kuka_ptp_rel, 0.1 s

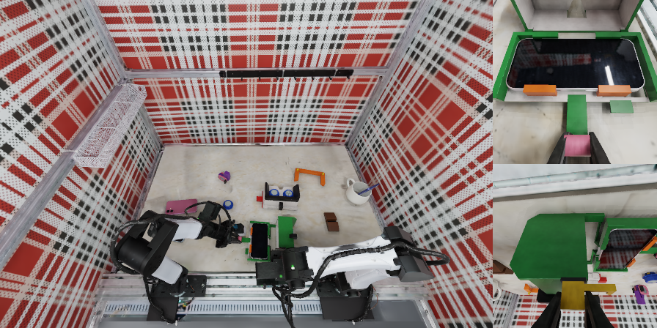R joints 92 83 59 -69 31 -83, 81 -81 122, 50 -4 -87, 8 100 -1, 20. L joints -26 88 23 -1 46 58, 170 85 20, -6 -77 -63, -100 8 0, 22. Camera -122 51 885, 63 0 -77, 0 -100 0

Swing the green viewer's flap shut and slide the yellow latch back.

R: GRIP(6.6)
L: PTP_REL {A1 -3.30, A2 -2.73, A3 4.05, A4 -7.59, A5 -5.05, A6 -2.75}
L: GRIP(18.2)
